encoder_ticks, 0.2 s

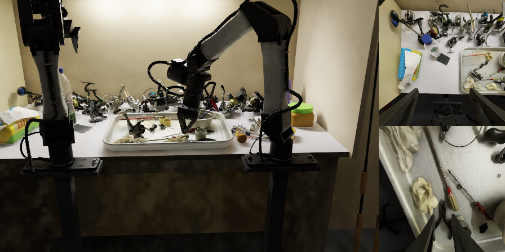R joints 52 97 58 -40 -4 -25, 194 -43 52, 7 21 -97, 98 -22 2, 29. L joints 14 78 97 -84 6 10, 274 358 306, 43 -1 -90, 3 -100 2, 94. Camera -938 -5 470, 94 -4 -34, -5 -100 0
2637,3146,2712,1595,2000,1761,29,2204,2935,3152,1087,2120,2164,94

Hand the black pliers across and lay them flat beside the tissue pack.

2648,3181,2778,1513,2037,1781,29,2204,2935,3152,1087,2120,2164,94
